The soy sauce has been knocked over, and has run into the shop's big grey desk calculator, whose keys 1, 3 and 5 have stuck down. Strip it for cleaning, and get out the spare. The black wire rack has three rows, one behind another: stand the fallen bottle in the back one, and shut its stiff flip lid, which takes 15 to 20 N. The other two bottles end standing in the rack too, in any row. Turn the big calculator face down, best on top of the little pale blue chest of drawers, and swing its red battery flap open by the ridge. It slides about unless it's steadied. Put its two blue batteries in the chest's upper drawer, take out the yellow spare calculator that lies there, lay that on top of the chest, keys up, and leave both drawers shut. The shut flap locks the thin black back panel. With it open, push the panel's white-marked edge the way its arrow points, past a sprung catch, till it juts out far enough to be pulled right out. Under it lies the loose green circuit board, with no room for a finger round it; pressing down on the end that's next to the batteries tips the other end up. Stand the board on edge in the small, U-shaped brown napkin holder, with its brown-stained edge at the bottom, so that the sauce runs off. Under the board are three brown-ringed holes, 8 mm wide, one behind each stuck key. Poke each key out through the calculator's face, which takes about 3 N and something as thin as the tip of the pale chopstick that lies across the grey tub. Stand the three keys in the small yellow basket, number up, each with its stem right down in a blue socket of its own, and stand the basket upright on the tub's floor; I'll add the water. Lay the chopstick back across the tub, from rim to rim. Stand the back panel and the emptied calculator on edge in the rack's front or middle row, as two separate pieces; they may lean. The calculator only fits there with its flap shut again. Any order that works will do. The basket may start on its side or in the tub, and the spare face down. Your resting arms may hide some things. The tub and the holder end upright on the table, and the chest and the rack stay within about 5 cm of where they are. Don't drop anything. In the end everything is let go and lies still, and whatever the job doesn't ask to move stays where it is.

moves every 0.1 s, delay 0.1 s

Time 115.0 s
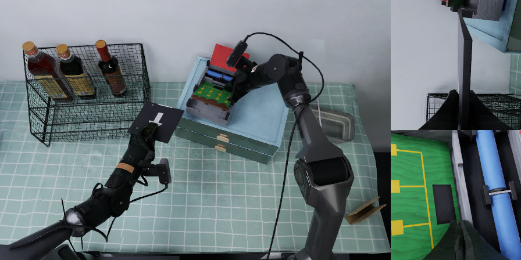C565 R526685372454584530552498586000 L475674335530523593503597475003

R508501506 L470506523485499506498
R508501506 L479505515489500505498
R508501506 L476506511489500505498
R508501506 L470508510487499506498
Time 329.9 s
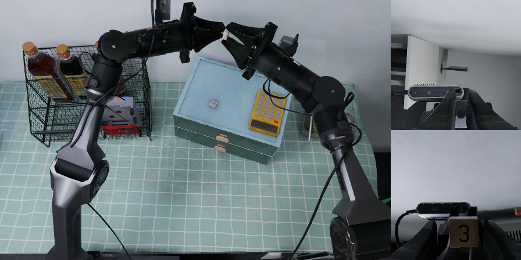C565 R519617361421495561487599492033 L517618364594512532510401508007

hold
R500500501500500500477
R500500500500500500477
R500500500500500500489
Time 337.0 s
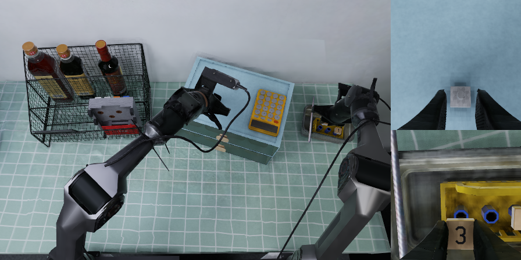C565 R611716362504598519596502471019 L515682360529578556588501453020

R501515496
R501514496
R501512496
R501509496
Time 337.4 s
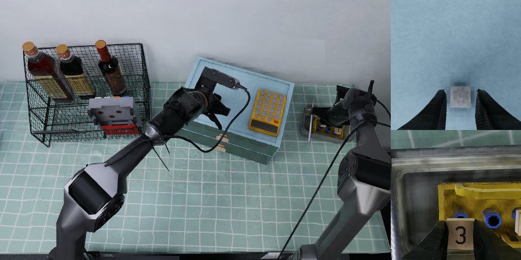C565 R611719362504598519596502471019 L515682360529578556589501454020

R500507496
R500506496
R500506496
R501505496
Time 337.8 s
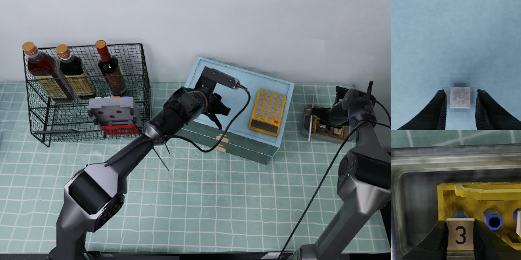C565 R611720361504598519596502471019 L515682360529578556589500454020

R500503498
R500501499
hold
hold
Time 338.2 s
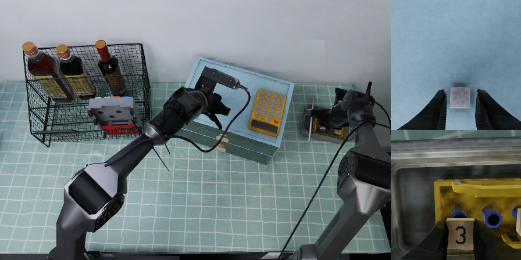C565 R612721361504598518596501472019 L515682360529578556589500454020

hold
R500500502 L502507502
R500500503 L503513505
R500499504 L503514505
R500498504 L503515505
R499498503 L501513504
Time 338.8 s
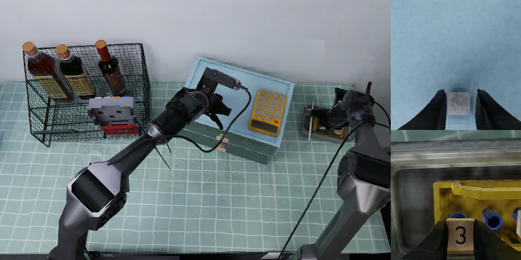C565 R612722361504598517596501472019 L517684362529577556588500453020

R499498502 L501513504
R499498501 L500510502
R499498501 L499510503
R499498501 L499510503
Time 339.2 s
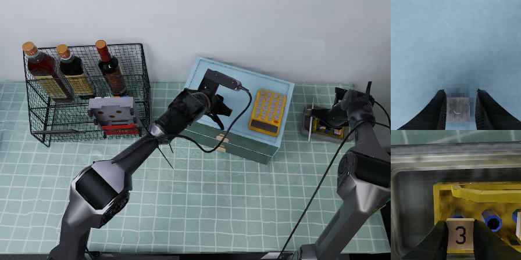C565 R612722361504598518596501472019 L518687363529577556588500453020

R499498501 L500511503
L499510503
L498507502
L498505501
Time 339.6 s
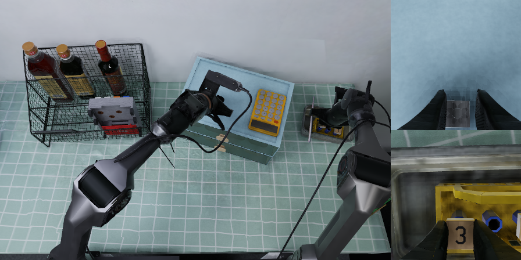C565 R612721362504598518596501472019 L518689363529577556588500453020

L497503501
L497503501
L497503501
L498503500
L499503500
L499502500
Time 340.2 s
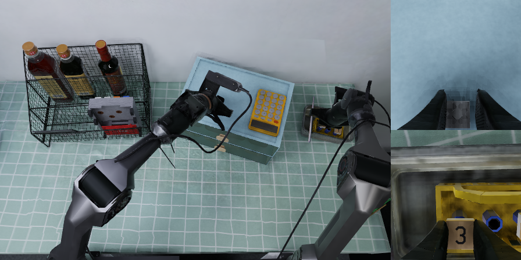C565 R612721362504598517596501472019 L518690363529578556588500453020

hold
hold
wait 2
R500504499 L500500500500500500486
R500507498 L500500500500500500486
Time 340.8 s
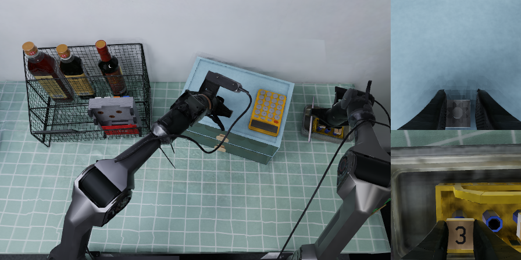C565 R612721362504598517596501472019 L518690363529578556588500453015

R500508498499500501490 L500500500500500500495
R499509498
R500509498498500501490
R500511498
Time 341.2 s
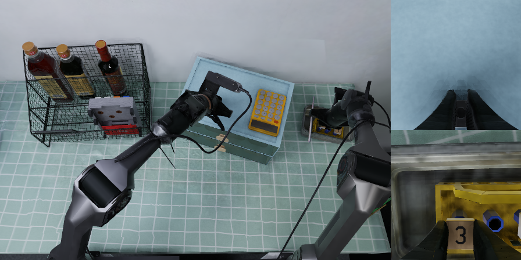C565 R612722361504598517596501472019 L518690363529578556588500453006

R499513497 L500500500500500500506
R499512496
R499509496
R500505498
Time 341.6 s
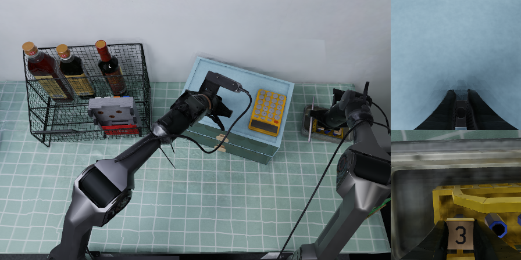C565 R612724361504599516596501472019 L518690363529578556588500453006

R500504498
R500504498
R500504498
R500504498
R500504498
R500503498
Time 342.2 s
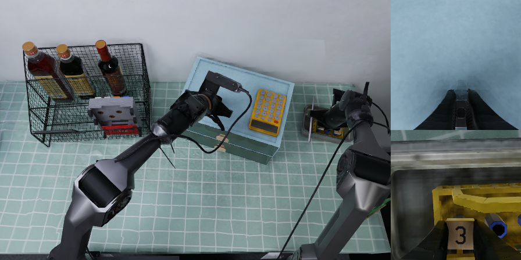C565 R612724361504599516596501472019 L518690363529578556588500453006

R500503498
R500503499
R500503499
R500501499499500500514 L500485500499499498500
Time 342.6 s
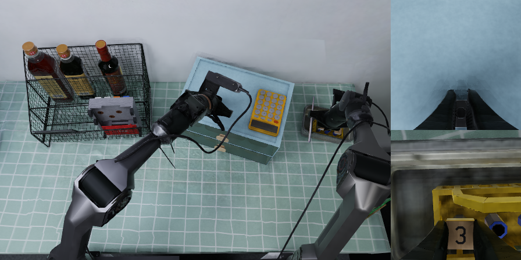C565 R612724361504599516596501472019 L518690363529578556588500453006

R500500500500500500505 L500470500498498496500
R500498500 L500465500497497495500
R501496502 L501466500494496489500
R501496502 L502473500492494485500
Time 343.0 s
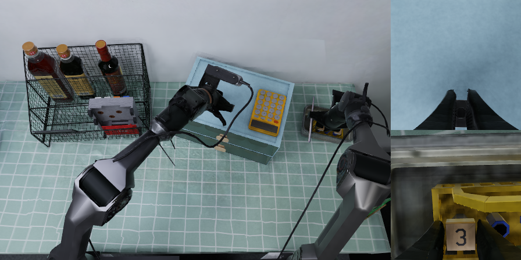C565 R611725361503599515596501472023 L519681364532577555590495456006

R501496502 L503478500489493481500
R501496502 L504479500489493480500
R499481499 L504479500490494481500
R498466497502500500500 L505479500491495483500
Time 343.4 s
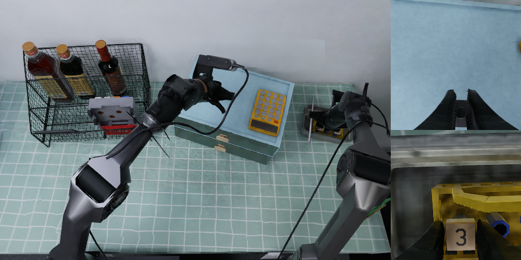C565 R611725361503599515596501472023 L519676365541576551590475464006

R496453495 L505479499492495484500
R498459498 L503484499494497489500
R489461501505502504500 L503484499494497489500
R480461503507503508500 L503480499494497488500
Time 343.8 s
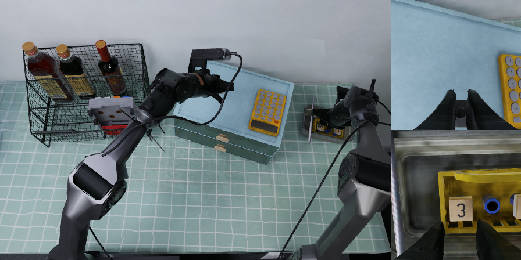C565 R610716359503599515596501472023 L520672365549573548587460471006

R473458503508504511500 L503478499493497486500
R467457503509505512500 L503475499493497485500
R464459503510505514500 L503474499493498484500
R463463502509505514500 L503475498493498485500
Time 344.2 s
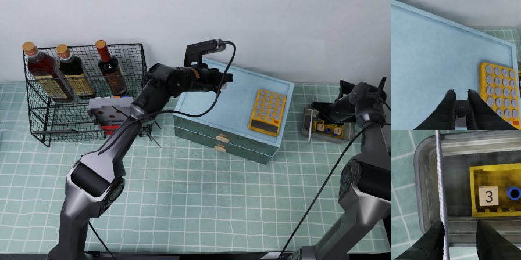C565 R603706359493597522594514469023 L521667366557568545581446478006

R456459500509505517500 L503470498492498482500
R450454499510505519500 L503465498491498480500
R445448497511505521500 L502459498491498478500
R444445496512505522500 L501457497491499477500
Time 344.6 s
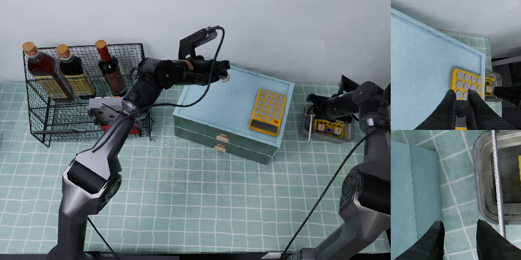C565 R591695359478592532587534464023 L522658367568560543570430486006

R444443494512504523500 L500454496491500476500
R445442492511503524500 L499453494491501476500
R447440489510502524500 L498450493492501476500
R448439486510501524500 L497448492492502477500
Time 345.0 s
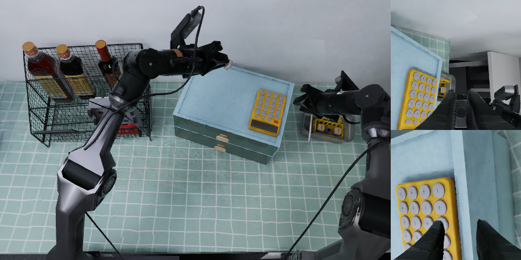C565 R576679357459580544574558465023 L521646368580545539551414496006

R449438483510500524500 L494445490493503477500
R450437481510500524500 L492442489493504476500
R452437477510499524500 L490444488493505476500
R454437475510498524500 L488443486494506476500
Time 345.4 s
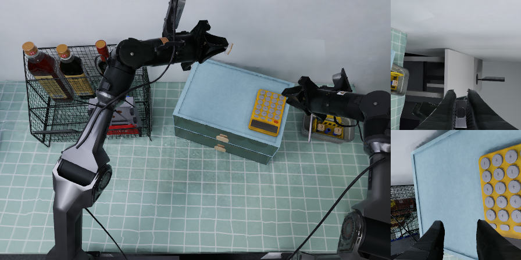C565 R562662352442562553555578470023 L519630367589527536527404504006

R460442475509497522500 L492460488496505484500
R465448477508496519500 L497476490498504491500
R470453479507496517500 L500488492500503496500
R470454485507496517500 L501494493500503499500
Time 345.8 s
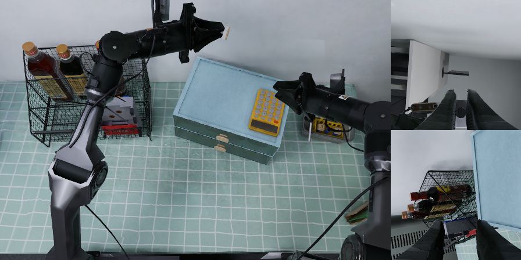C565 R551646346430542557536590477023 L516619365593513534511401508006

R469453490507496518500 L501496494
R471456493507497517500 L501496494
R471457501507498516500 L500496495
R472457509508499516500 L500496497
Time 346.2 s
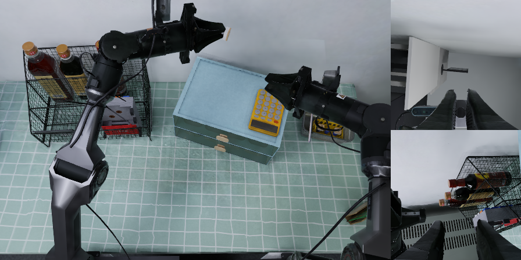C565 R543635344422526557520596483023 L517619365594513532511401508006

R474458512508499515500 L500497498
R481468510506499512500 L500498499
R484473509505499510500
R485475507504499509500
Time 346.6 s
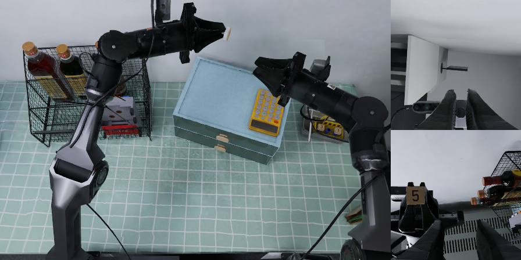C565 R535627348419512558505599487023 L517618364594512532510401508006

R485475507504499508500
R486477505504499507500
R488479503504499506500
R490481502503499506500
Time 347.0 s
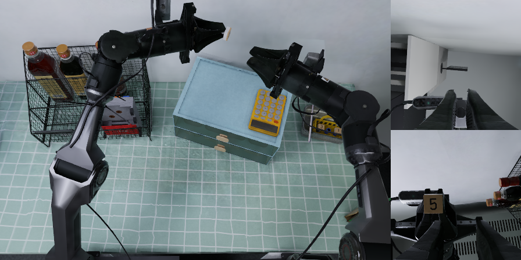C565 R532623352419505558498599488023 L517618364594512532510401508006

R490482501503499505500
R490482501504499505500
R491482501504499505500
R492483500504499504500
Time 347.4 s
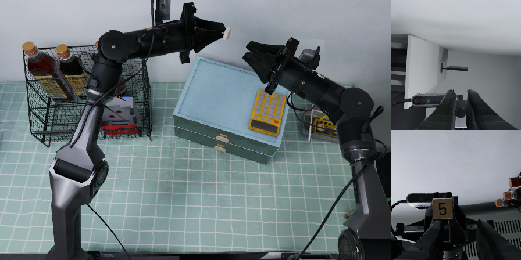C565 R530621354419501558493599488023 L517618364594512532510401508006

R493484498503498503500
R494486496503498502500
R496487496503499501500
R496488496503499501500
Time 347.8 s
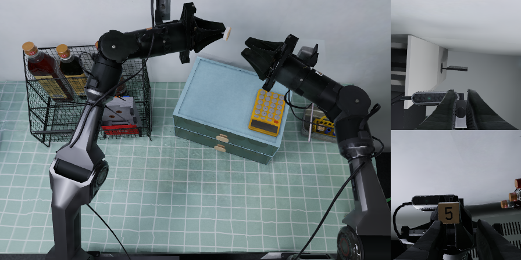C565 R529620355419499559491599489023 L517618364594512532510401508006

R496488495503499501500
R496488495503498501500
R497490496
R498493497
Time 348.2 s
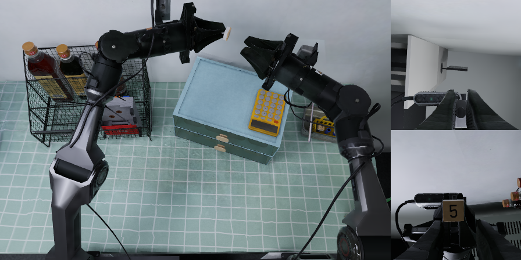C565 R529618354419498558491599490023 L517618364594512532510401508006

R498496497
R499498498
R499499498
R500499498
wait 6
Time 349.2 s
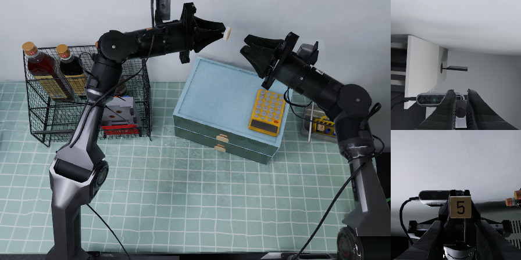C565 R528617354418497558490599491023 L517618364594512532510401508006

hold
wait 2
R494501504500502502510
R488501508500504503510
R490502508500505502505
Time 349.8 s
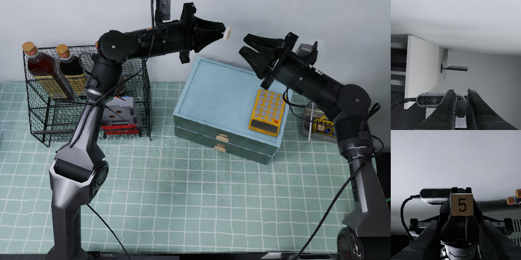C565 R527617353418496557489599492030 L517618364594512532510401508006

R497503508500505501500
R498503509500503500500
R495502510
R493502511
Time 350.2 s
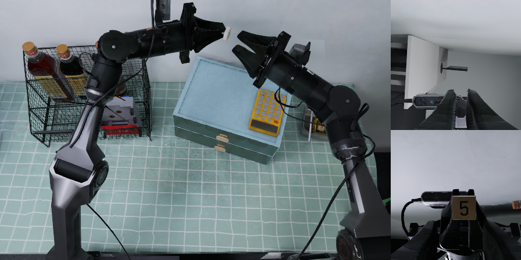C565 R524616355420494559487599492032 L517618364594512532510401508006

R492502513
R494503513
R495503512
R495503512
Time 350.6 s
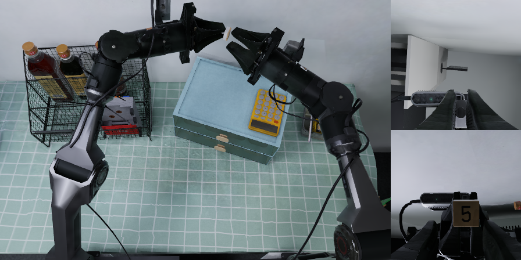C565 R521616357420494559487599493032 L517618364594512532510401508006

R494502512
R496503511
R499504509
R500505507
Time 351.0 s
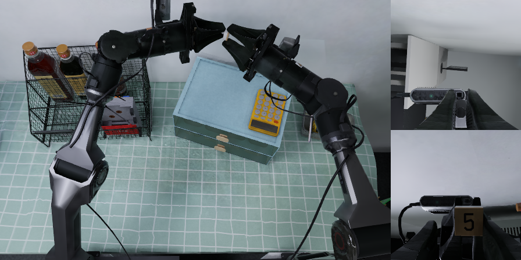C565 R519616358420493559487599493032 L517618364594512532510401508006

R501504506
R501504506
R501505506
R501504505
R501503503
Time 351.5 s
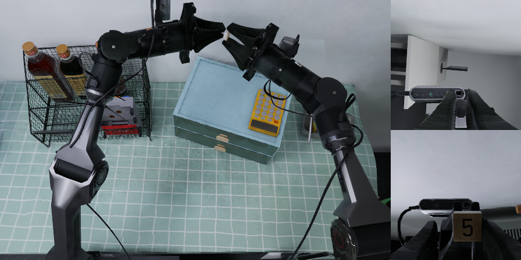C565 R519616359420494560487599492032 L517618364594512532510401508006

R500502501
hold
R500500500500500500478
R500500500500500500478
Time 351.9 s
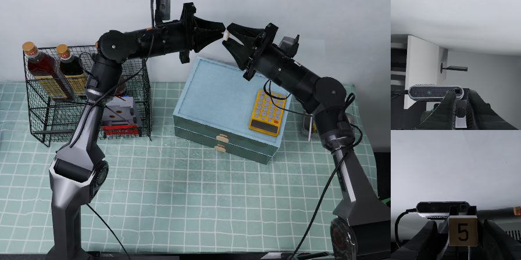C565 R519617360421495561487599492027 L517618364594512532510401508006

R500500500500500500489
R500499500500500500492
R500499500500500500492
R500499500500500500492
hold
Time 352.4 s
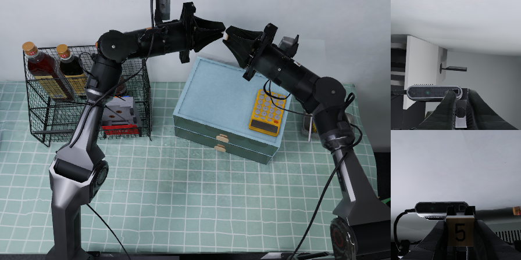C565 R519617360421495560488599492019 L517618364594512532510401508006

hold
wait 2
L500501500500500500514
L500500500500500500513
L500500500501500500507
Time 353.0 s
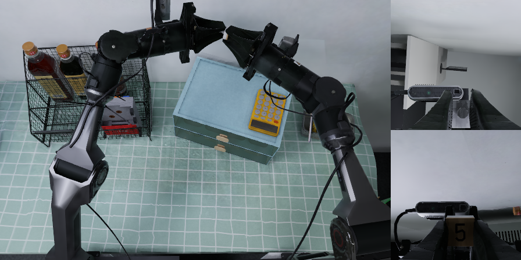C565 R519617360421495560488599492019 L517618364594512532510401508015

hold
hold
L500498499
L499497499
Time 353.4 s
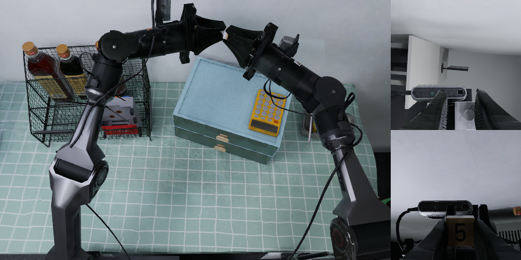C565 R519617360421495560488599492019 L517619364594512531511401507018

L499497500
L499498500
L499497500
R510510492499501495490 L500498500
R519519484498501489490 L500498500499500499500
